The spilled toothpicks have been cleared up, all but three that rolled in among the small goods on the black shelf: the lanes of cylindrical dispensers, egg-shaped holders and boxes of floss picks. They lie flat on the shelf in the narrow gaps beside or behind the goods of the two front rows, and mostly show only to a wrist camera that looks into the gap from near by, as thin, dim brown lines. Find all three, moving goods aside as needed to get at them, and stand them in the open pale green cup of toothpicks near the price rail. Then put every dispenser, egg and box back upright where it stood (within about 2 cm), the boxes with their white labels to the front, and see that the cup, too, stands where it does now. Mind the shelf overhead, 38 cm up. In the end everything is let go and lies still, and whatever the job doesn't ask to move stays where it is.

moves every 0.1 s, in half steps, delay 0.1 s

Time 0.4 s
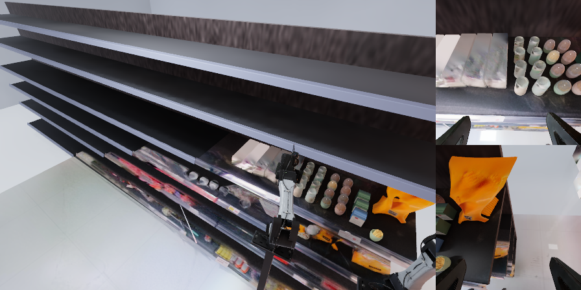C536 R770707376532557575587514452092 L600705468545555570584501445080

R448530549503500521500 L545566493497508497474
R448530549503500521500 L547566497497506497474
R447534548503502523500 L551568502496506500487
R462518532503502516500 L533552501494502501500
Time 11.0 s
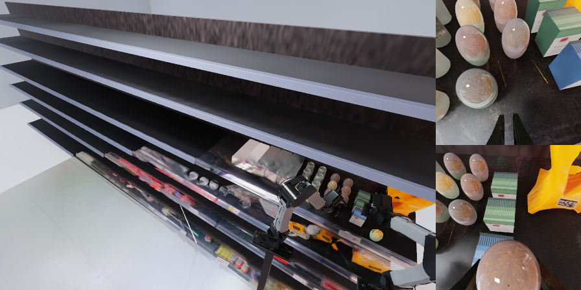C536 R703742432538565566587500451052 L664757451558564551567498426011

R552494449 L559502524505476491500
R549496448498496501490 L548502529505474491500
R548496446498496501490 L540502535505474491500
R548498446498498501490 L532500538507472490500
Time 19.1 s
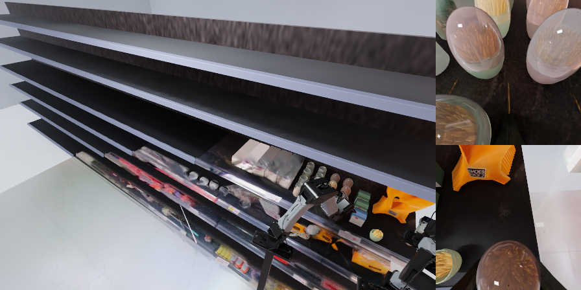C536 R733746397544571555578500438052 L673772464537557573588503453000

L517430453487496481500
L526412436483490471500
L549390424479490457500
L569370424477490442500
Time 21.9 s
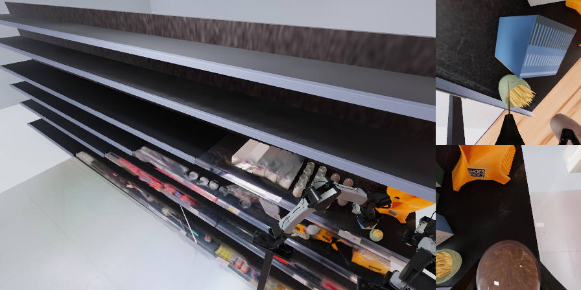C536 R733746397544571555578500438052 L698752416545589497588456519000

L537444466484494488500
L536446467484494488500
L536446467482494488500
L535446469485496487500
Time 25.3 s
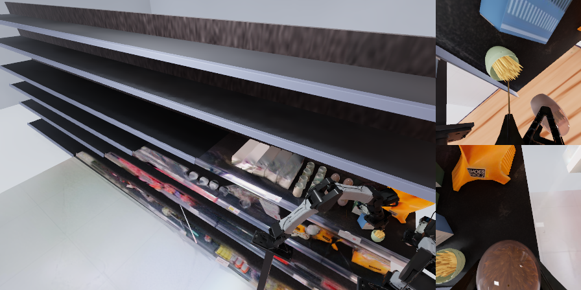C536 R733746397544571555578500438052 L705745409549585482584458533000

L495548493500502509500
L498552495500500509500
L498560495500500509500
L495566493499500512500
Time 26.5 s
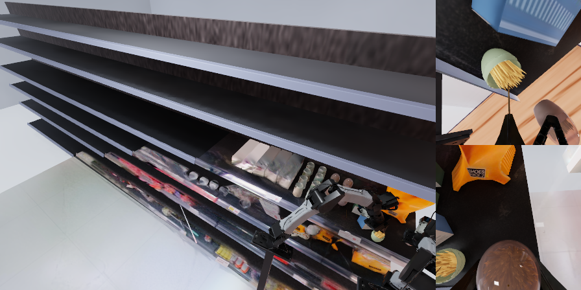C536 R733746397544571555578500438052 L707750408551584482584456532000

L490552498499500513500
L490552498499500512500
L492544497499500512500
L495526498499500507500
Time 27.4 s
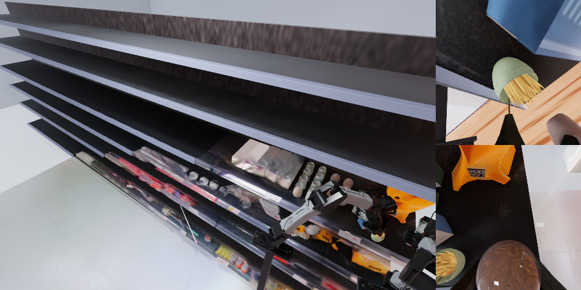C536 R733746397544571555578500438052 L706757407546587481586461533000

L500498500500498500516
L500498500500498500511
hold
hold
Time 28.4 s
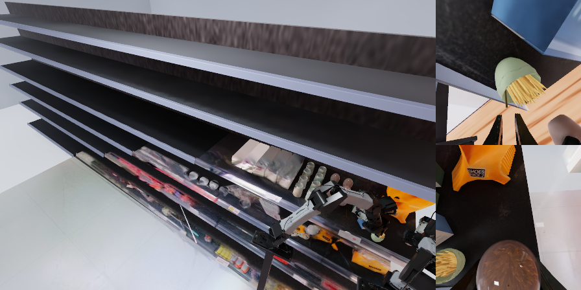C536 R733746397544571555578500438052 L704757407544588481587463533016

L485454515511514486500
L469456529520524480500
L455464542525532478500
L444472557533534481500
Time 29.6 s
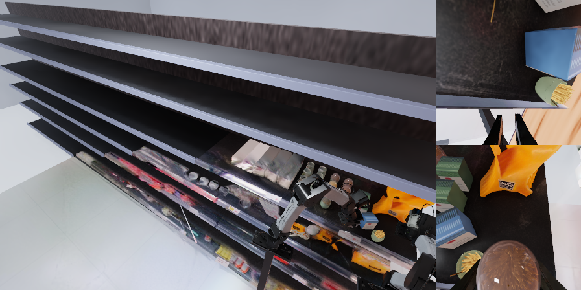C536 R725741406537567565587499451052 L680758423550587499586451486016

R427458558514468498490 L466470561539516489500
R449464542513478499490 L476470550531510491500
R446468541512478501490 L476472550529510492495
R438474547512476501490 L474472551532510493495
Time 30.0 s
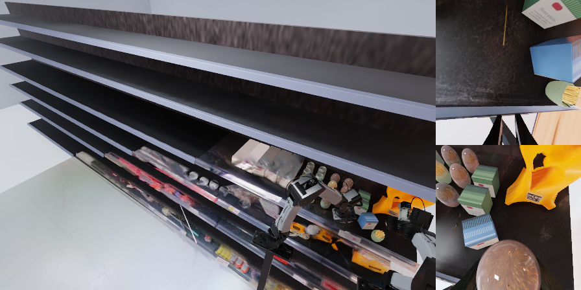C536 R716737414528564572594499465052 L675758429552585508583452473015

R423474558512470503490 L465472559536510493500
R444484542509480505490 L478470549530508493500
R443494540505482507490 L474470549533508494500
R437500545504480505490 L471472552534508494500
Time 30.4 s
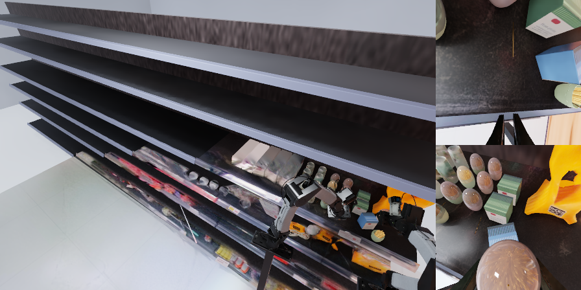C536 R707734421518560578597500478052 L670757434553583516581455463012

R428502554502476505490 L462472558537508495500
R431510557501480506490 L458468562540508497500
R435514560500484504490 L456468563543508498500
R444516551498488505490 L460470559541506499500
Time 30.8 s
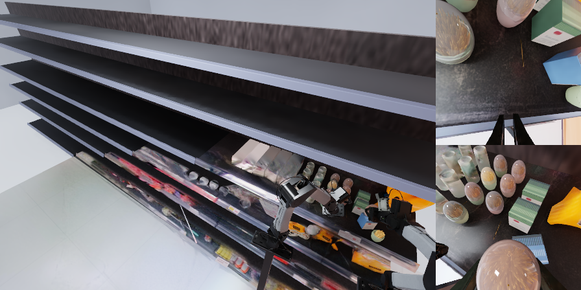C536 R696736430506560580600502491052 L664756440555579527579460453012

R453526551495494504490 L458470558542506501500
R458528558495498502490 L456472559541504504500
R458532558495498502490 L455470557541504504500
R463542556494502501490 L457470556541502504500
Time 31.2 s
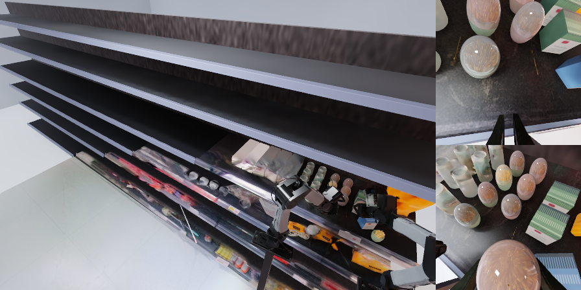C536 R688741439500563578600503498052 L657755447555574538578470445012

R468548556494506501490 L454470555539502505500
R468554556491508500490 L453470556538502507500
R478538538493506499490 L467472543531500506500
R482542534493508499490 L468472541531500506500
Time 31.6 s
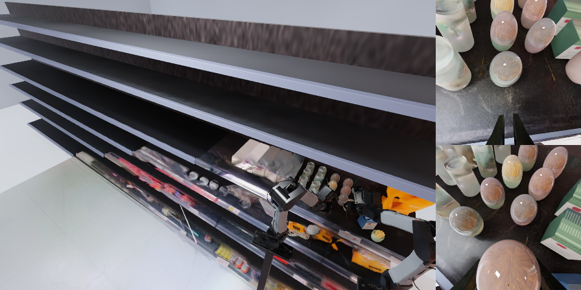C536 R682750448500567575600502497052 L651754453554568549578482440012

R483550536493510499490 L462472543533500505500
R483550531493510499490 L461474541528498505500
R487554515490510498490 L463474540529498507500
R491548510495510498490 L465474540529498507500
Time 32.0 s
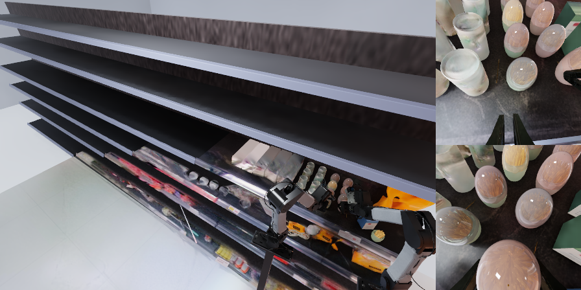C536 R680758453504570571600501494052 L646752457552563557578492438012

R492546508497506499490 L473476532522498506500
R494548501 L482478523515498504500
R493534494 L490478517511498500500
R494528487494502501490 L492480517508498499500
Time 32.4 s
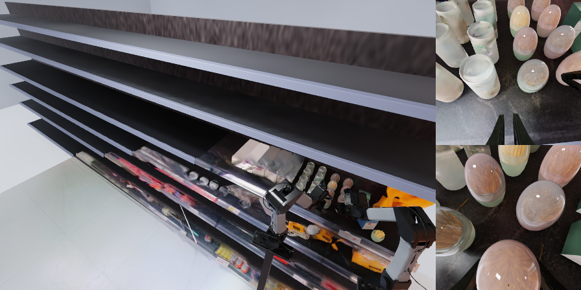C536 R680764456506570571600500492052 L643752459550561562578499438012

R493522484494502501490 L494480516507498497500
R493522484494502501490 L494480516507498497500
R493522484494502501490 L496484511505498498500
R493522484494502501490 L498490505
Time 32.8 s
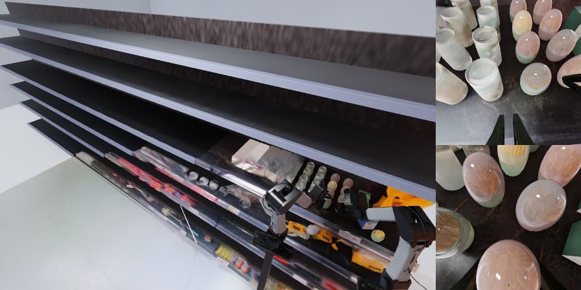C536 R680764456506570571600500491052 L642750461550559563579500438012

R494522485494500501518 L500496504
R496518486496500500518 L501496502
R499512492497500499512 L501498502
R500506496
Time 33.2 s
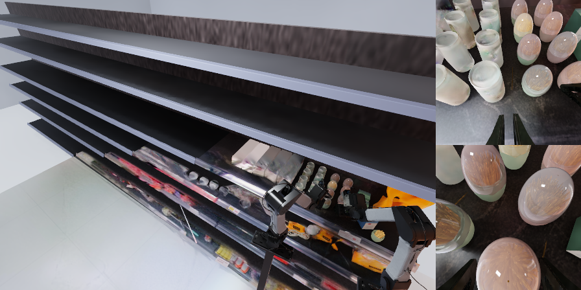C536 R679766454506571570600500491068 L642750461550558564579501438012

hold
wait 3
R500480500 L521506513
R499460498 L538512527
R500440500 L548524535
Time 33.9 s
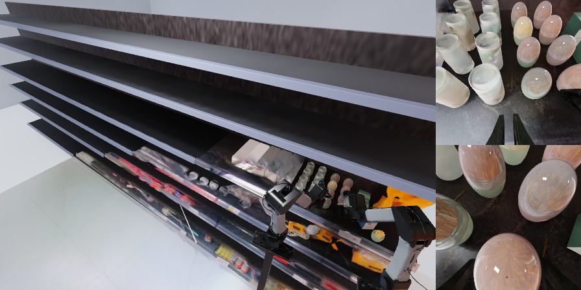C536 R679768452507574567600499491069 L643750462550557565579501439012

R499410512511500500500 L551522541
R497396512520502500500 L547518536
R495402504522502501500 L542520532
R496412480522504499496 L537524525
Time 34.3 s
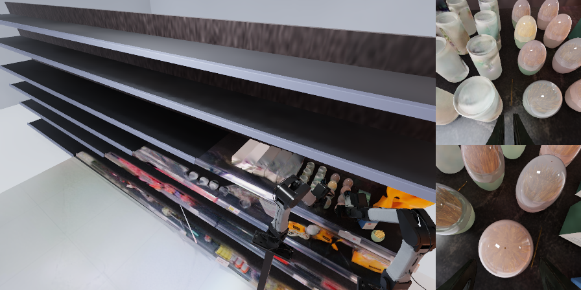C536 R679762450507575566600499491069 L649754468548558566580501440012

R499428454517508499500 L536530521
R509456441512512497477 L529528516
R520474447511518495479 L525526511
R535500460508526494468 L521524508
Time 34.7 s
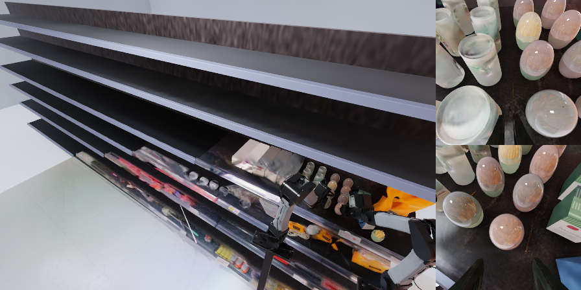C536 R679754443510570571599498487050 L651758472548558566580502441012

R546512471506530493477 L523524507
R555522486506536493481 L519526505
R562530497505538491491 L517526503
R556540508504536494500 L517528503
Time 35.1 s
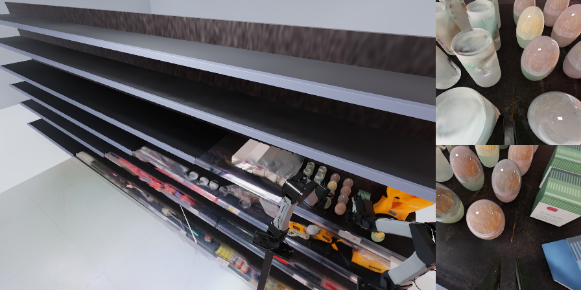C536 R684758439522567571597495474016 L653761473548557567580502441012

R548546509501534497500 L514532502
R536528508502524499500 L513528499496506502500
R523516516504518500500 L512526497496506502500
R514506527508512503500 L509524496496504502500
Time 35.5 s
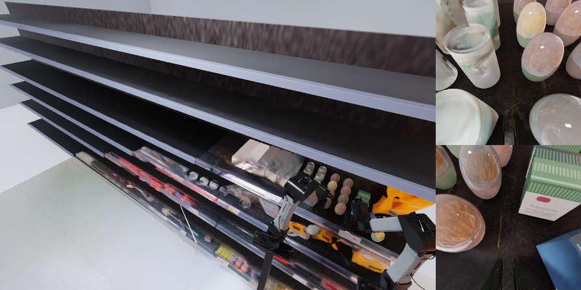C536 R689766440532567567592494462014 L653763474548556567580502441012

R508508529506510504500 L507528495495504502500
R504500533509508505500 L507528495495504502500
R503486536511506504500 L506526493495504502500
R503480536512506503500 L506528493495504502500
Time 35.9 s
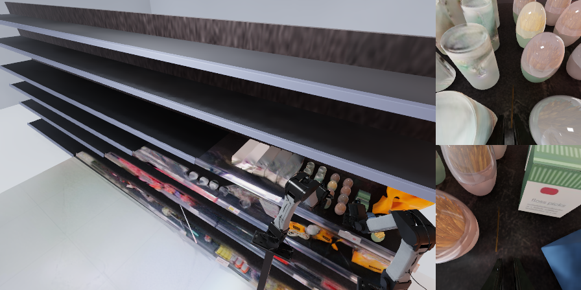C536 R689771442533568566591495459014 L654764475549556567580502441012

R500480535512504501500 L506528493495504502500
R500484535510504502500 L503532492495504504500
R498486536510502502500 L503532492495506504500
R496484535511502504500 L502534490493506505500
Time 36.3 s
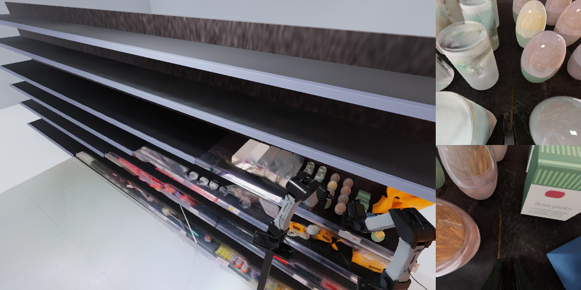C536 R689772444534567566590497458014 L654765475549555568580501441012

R496480530510502502500 L502532490493506505500
R496480526507502501500 L500530491493504505500
R497480523507500501500 L500526491493504503500
R497480523507500501500 L500526491493504503500
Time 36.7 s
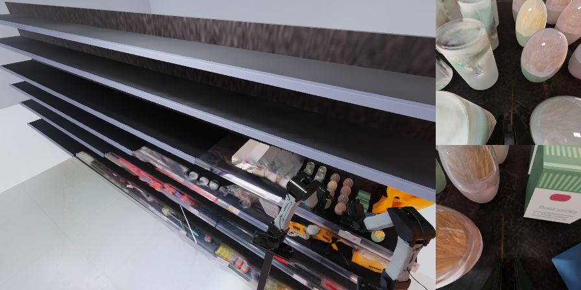C536 R689772445534566567590498457014 L655766475549555567580502440012

R499480522507500501500 L500526491493504503500
R499480522507500501500 L500526491495504504500
R499484518 L500520491495504504500
R500490511 L501512493
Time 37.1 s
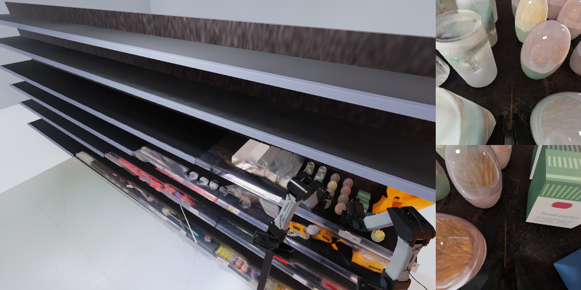C536 R689771447534565568590499457014 L654768475549557566580501440012

R500494504 L500506496
L500506496
L498506496
L499504498
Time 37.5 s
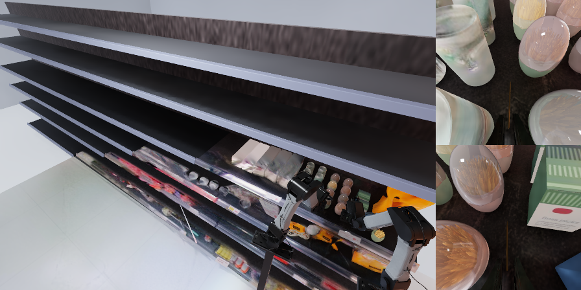C536 R689770448533564569590499457014 L655768474550557565579501439012

hold
hold
hold
hold
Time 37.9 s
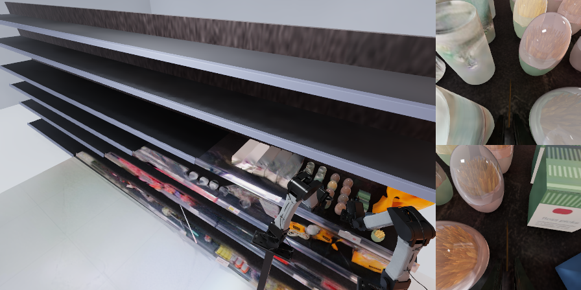C536 R689770448533564569590499457014 L655769474549558565579501439012

R501502502 L500504500
R501506502 L502506499
R499508503 L502508499
R500514500 L502506499
R501518497 L503504501
R500518500 L502506499
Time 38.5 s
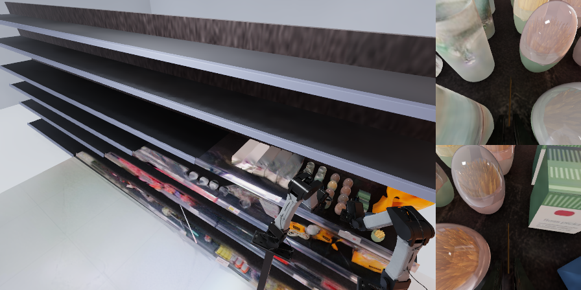C536 R689770449533563570590500457014 L654771474549559565579502439012

R501518497 L502506499
R501520497 L500508500501500497500
R500516496 L500508500
R500514496 L498510496
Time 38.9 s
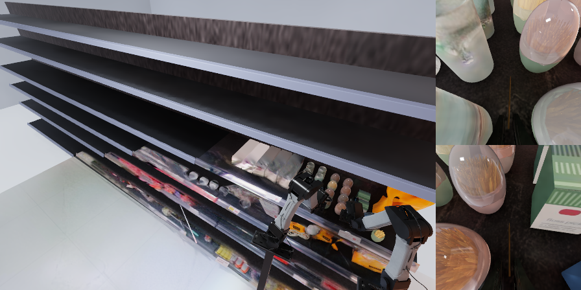C536 R689771449533563570590500457014 L655772474549558565579501439012

R500510496 L498510496
R500510496 L496510495
R500510496 L496510495
R500510496 L496510495
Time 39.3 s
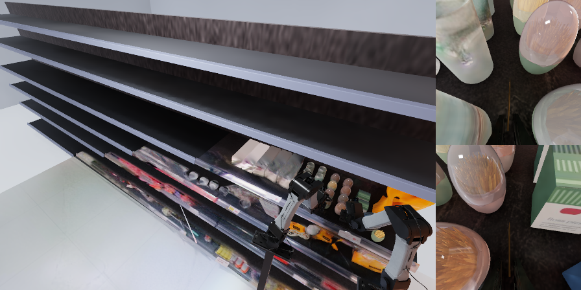C536 R689772449533563570590500457014 L655772474550557565579501439012

R500508496 L496510495
R500506496 L496510495
R500506496 L496510495
R500506496 L495510498
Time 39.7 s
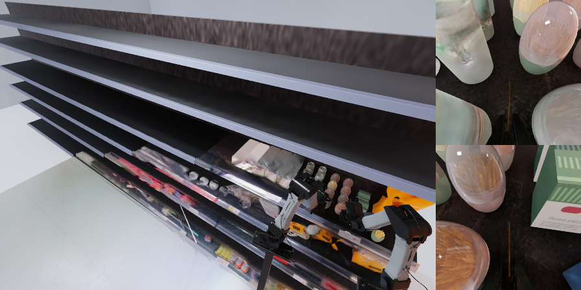C536 R689772449533564570590500457014 L655772474550557566579501439012

R500506496 L495510498
R500506496 L497510497
R500506496 L496508495
R500506496 L497508497
R500506496 L497508497
R498506496 L495508498
R498506496 L495508498
R500506496 L497508497
R500506496 L497508497
R500506496 L497508497
R500506496 L497508497
R500504496 L497508497
R500504496 L497508497
R500504496 L497508497
R500504496 L497508497
R500504496 L495508498
R500504496 L497508497
R498504496497500499486 L497508497498500501489
R500504496497500499486 L497508497498500501489
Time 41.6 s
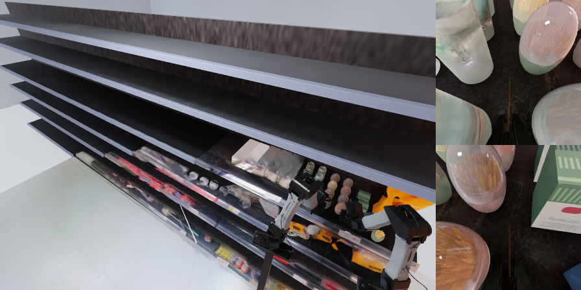C536 R688772449533563570590500457008 L655772475550556566579501439006

R502504495 L496508495
R505504496 L498508495
R505504496 L498508495
R505504496 L498508495
R503504497 L498508495
R502504495 L498508495
R504492494 L498498496
R505482496 L498490496
R505464496 L498476495
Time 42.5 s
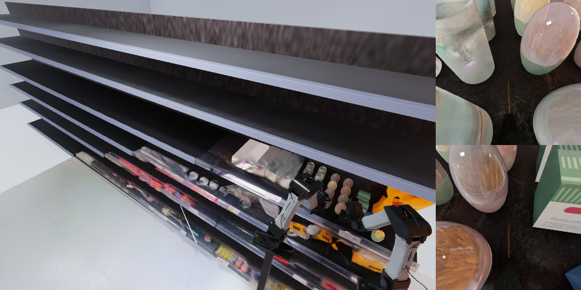C536 R688772449532564570590501457000 L655772475550556566580501439000

R505450496 L498464495
R505436496506502493500 L495458489
R504424498510500489500 L494454485500500496500
R507408495513500485500 L493452484501500493500
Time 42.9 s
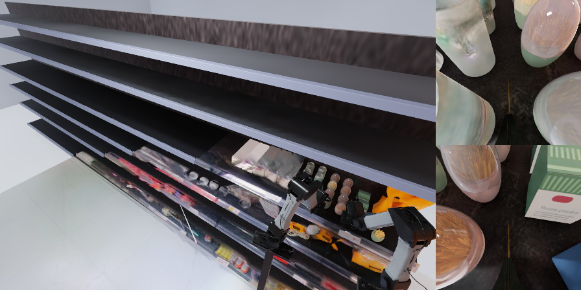C536 R689771445533569565590496457000 L652772472548561564579502439000

R507398495514498483500 L499448487502500490500
R505400498516498482500 L504446489503500488500
R506412499516498482500 L510444493505498487500
R505432502513500485500 L514444498507498486500
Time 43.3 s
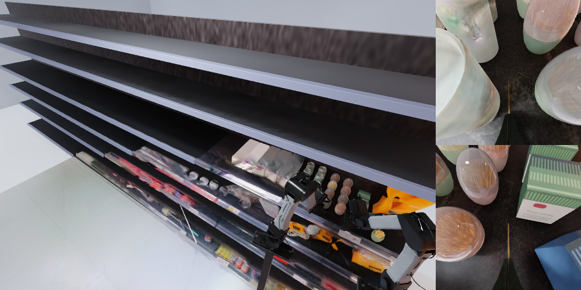C536 R689763441536567565591491459000 L649771469546564561579502439000

R504438500511500486500 L515442500509498485500
R504438500510500487500 L513440501509498485500
R503434501512498488500 L513438499509498485500
R503432503514498487500 L515436500508498483500
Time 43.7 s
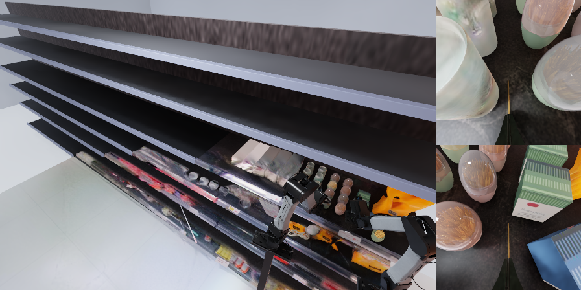C536 R689761439538567564591486461000 L647771467546565560579502438000

R503436501512498488500 L516434502508498483500
R502440499510500489500 L516434502508498483500
R503440503513500490500 L519434503510498483500
R501444508514500492500 L520436506510498483500
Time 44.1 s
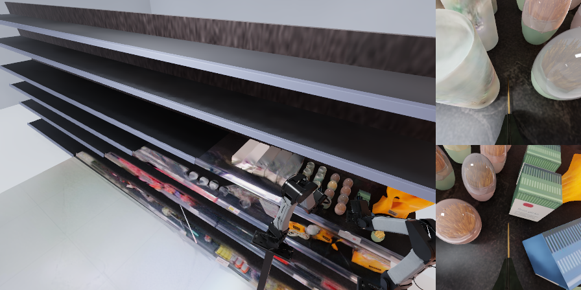C536 R689758437539567564591482463000 L646770465545566560579501439000

R502448510515502494500 L522440510510498483500
R502452510515502494500 L522440510510498483500
R503452512515502494500 L523440512510498483500
R503452512515502495500 L523440512512498484500
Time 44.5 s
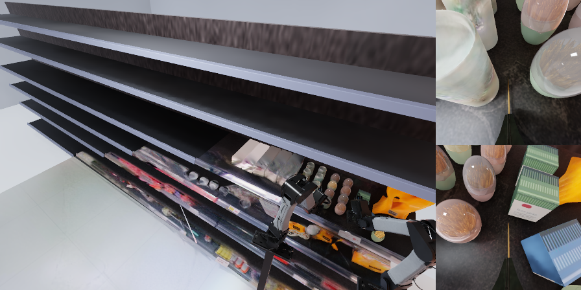C536 R689758437540566564591481463000 L646769465546566560579500439000

R501452513515502495500 L520450511510498487500
R501458513512502497500 L515464509507500490500
R502472510508502499500 L511474510506498493500
R502480510506500499500 L511480510504498494500
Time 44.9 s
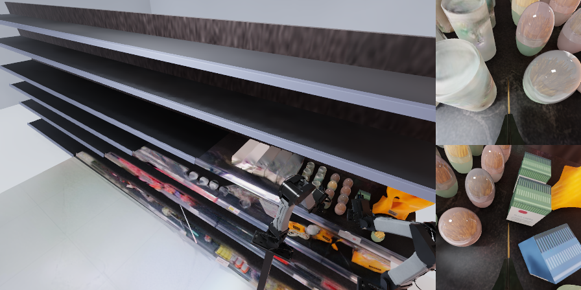C536 R689754437541563566591481462000 L648765465549562561579498438000

R500484509 L509486509505498496500
R500486509 L506490508
R499490507 L502496505
R499492507
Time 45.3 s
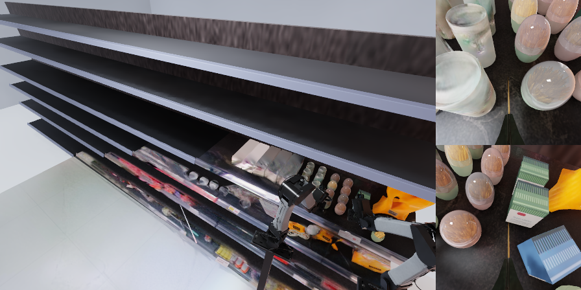C536 R690753437541562567590481462000 L649763466550560562579497439000

R499494507
R500496504
hold
hold
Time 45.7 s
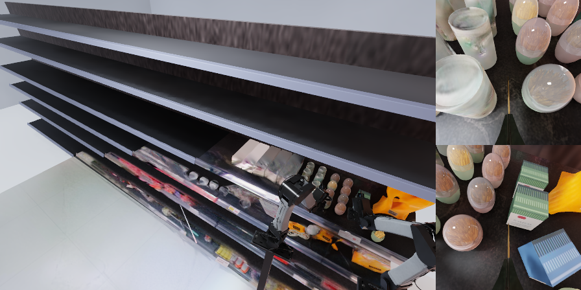C536 R689752438541561568590481462000 L649762466550560563579497439000

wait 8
R500500496493496494500 L498486496494498496500
R502496490489494490500 L500466496489496490500
R507492482479488481500 L504440494479494481500
R512488477474486476500 L511414495473492468500
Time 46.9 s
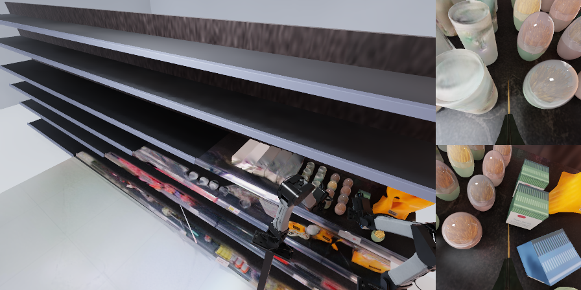C536 R690752437541563566591477465000 L648762466548563561580497440000

R514482476472482471500 L518410496467490464500
R515480474471480469500 L513422499460488465500
R518480470468480468500 L507442497456486469500
R518478472468480468500 L503452492453486473500
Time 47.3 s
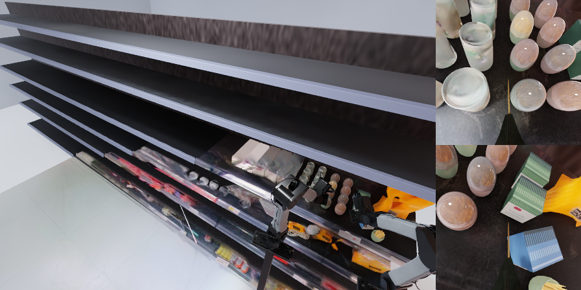C536 R690750433543568559590461479000 L650751465552567554582479447000

R518478472467478469500 L500462489452484475500
R520478471467478469500 L499466487451484478500
R520478471467478471500 L496472486450484481500
R522480471467478471500 L496476486451482482500
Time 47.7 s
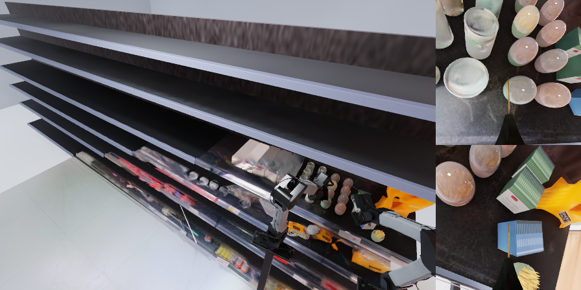C536 R692747428545573551585447499000 L649747463552575541584463461000

R521480469466478472500 L495484485451482484500
R523480468464476472500 L495492483449482488500
R524480470465476474500 L494500481448482492500
R524482470465478476500 L496504482449482494500
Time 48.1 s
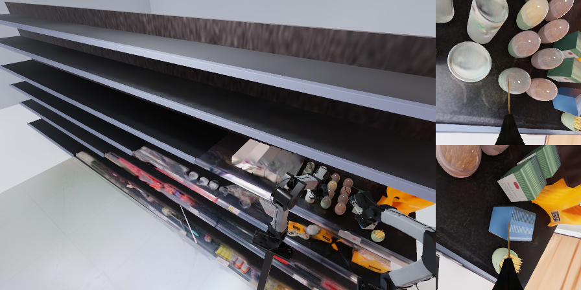C536 R694745423548576543577439521000 L648745461552581528586453478000

R523484468465478476500 L498502481449482494500
R521486469463478477500 L498502481449480494500
R524486470464478479500 L498502481450480496500
R525486472464478479500 L500502480450482496500
